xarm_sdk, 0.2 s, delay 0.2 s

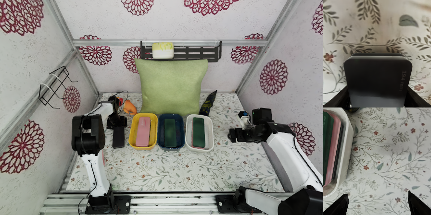R 279 -345 149, 39 2 -92, 1 -100 -1, 85. L 422 337 14, 8 3 -100, 15 -99 -2, 70. Camera -57 58 793, 64 0 -77, -1 -100 0
right.set_servo_cartesian([278.9, -344.6, 149.5, -179.2, -23.0, 0.5])
right.set_gripper_position(841)
left.set_servo_cartesian([422.1, 337.2, 13.7, -178.9, -4.7, 8.4])
left.set_gripper_position(686)

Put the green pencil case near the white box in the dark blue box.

right.set_servo_cartesian([281.0, -346.5, 151.7, -179.7, -24.3, 0.3])
right.set_gripper_position(847)
left.set_servo_cartesian([409.7, 336.2, 53.3, -179.3, -1.3, 8.4])
left.set_gripper_position(575)
